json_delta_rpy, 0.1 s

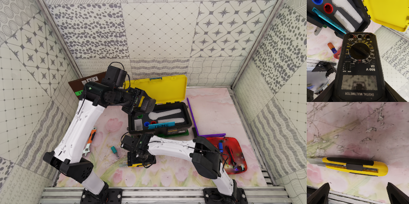R 150 113 60, 1 15 -99, 13 -98 -15, 92. L 298 74 366, 25 -69 -68, 70 -36 62, 66. Camera -107 29 895, 62 2 -78, 0 -100 -2

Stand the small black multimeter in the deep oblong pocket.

{"right": {"position": {"x": -0.2, "y": 0.3, "z": -0.1}}, "left": {"position": {"x": 4.2, "y": 5.5, "z": -7.3}, "rotation": {"roll": 0.3, "pitch": 2.8, "yaw": 2.8}, "grip": 0.27}}
